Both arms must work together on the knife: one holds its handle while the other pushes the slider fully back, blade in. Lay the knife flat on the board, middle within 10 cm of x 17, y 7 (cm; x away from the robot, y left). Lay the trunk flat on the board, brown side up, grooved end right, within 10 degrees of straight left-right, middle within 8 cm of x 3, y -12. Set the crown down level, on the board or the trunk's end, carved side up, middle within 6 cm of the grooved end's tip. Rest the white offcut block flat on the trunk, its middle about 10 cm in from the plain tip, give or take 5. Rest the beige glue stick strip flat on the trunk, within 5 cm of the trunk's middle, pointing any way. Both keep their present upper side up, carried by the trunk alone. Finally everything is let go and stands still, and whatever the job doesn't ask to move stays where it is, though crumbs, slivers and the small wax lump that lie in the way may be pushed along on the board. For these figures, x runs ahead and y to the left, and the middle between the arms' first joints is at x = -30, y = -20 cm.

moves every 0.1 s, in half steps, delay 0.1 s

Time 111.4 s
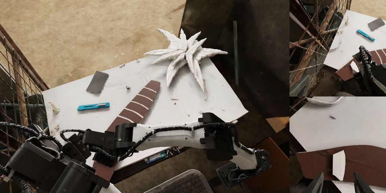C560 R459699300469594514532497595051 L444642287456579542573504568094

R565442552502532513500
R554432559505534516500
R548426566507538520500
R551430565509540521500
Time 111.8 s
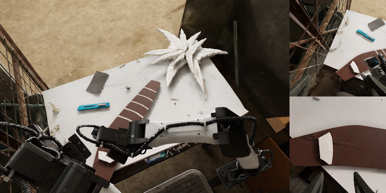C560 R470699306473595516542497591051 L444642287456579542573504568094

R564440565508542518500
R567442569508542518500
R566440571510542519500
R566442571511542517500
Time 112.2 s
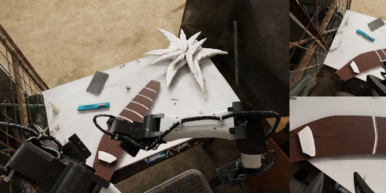C560 R482698314475595521556496583051 L444642287456579542573504568094

R568444572511542517500
R571448571512544516500
R573450570512544516500
R573452570512542516495
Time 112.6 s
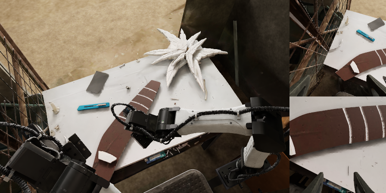C560 R494696322479594527569495572051 L444641287456579542573504568094

R574452568511542513495
R574454568511542513500
R575456567512542511500
R583460564512542511500
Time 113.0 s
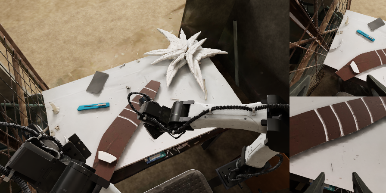C560 R505695331483593532580495559046 L444641287456579542573504568094

R583460564513540509500
R583460564513540509500
R583460564513540509500
R587464562512540507500
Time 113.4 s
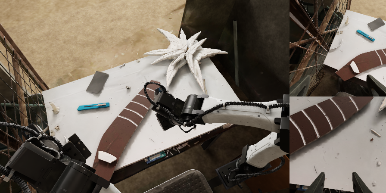C560 R518694340487593535589495545046 L444642287456579542573504568094

R588466560513540505494
R588466560513540505494
R592468557511540504500
R594468557512538502500
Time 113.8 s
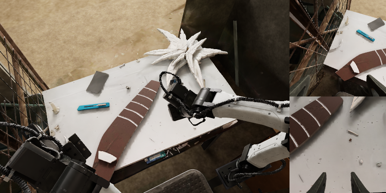C560 R530694350493592538596495529041 L444642287456579542573504568094

R594470554512538502500
R593472551512538500500
R593474551512538500500
R595476552512538500500
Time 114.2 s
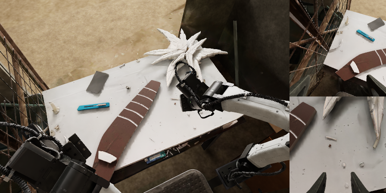C560 R543693358500592540599495512041 L444642287456579542573504568094

R596478550512536500500
R589488549512536500495
R582498550514534499495
R572502547514530499500
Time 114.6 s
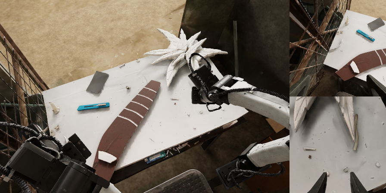C560 R557696365508592539600494494037 L444642287456579542573504568094

R554496539514524499500
R539502533514520499500
R530512528513518498500
R530520524509520496500
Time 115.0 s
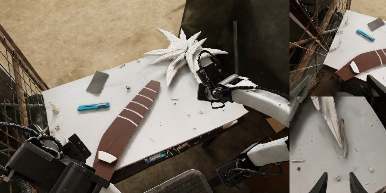C560 R563699369510591540599495485037 L444642287456579542573504568094

R530514524511520497500
R526506523513520498500
R524500522513518498500
R522500522513518498500
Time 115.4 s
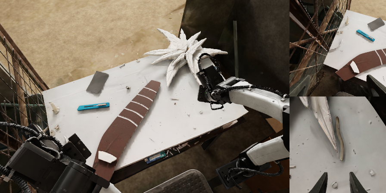C560 R566704371513591539598494481037 L444642287456579542573504568094

R523500520511518497500
R527500517511518497500
R525500516511518497500
R524494515511516497500
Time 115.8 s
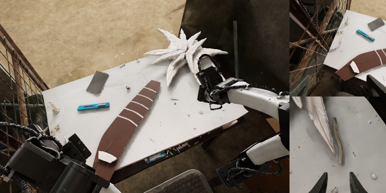C560 R567706372514591539597494478037 L444642287456579542573504568094

R520490513509514496500
R517486514509512496500
R518486512509512496500
R518484512508512498500
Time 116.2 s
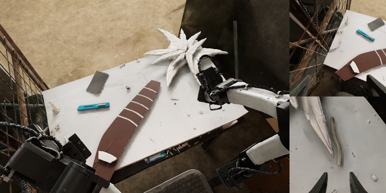C560 R567707372515591539597494477037 L444642287456579542573504568094

R517484511510512499500
R515484510508510498500
R507486508507506499500
R503488506504504500500
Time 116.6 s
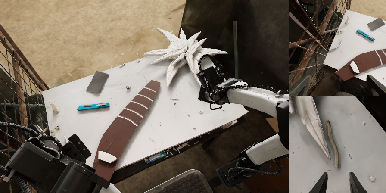C560 R570706373518590540596493472037 L444642287456579542573504568094

R500488504
R498490504
R498490504
R496490503
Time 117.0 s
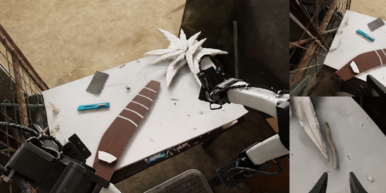C560 R570706373519589541595493471037 L444642287456579542573504568094

R496490503
R496492503
R496494503
hold
hold
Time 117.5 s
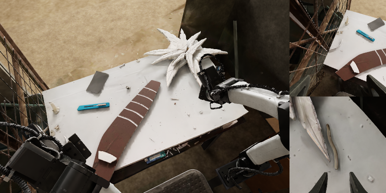C560 R570705374518589542595494471037 L444642287456579542573504568094

hold
R500502496
R500502496
hold
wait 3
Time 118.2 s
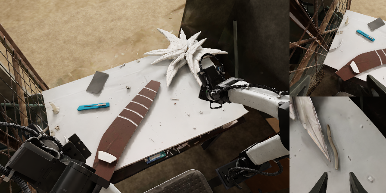C560 R570705374519589542595494471037 L444642287456579542573504568094

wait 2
R500520509
R499534518
R498540520
R498550520
R498550515
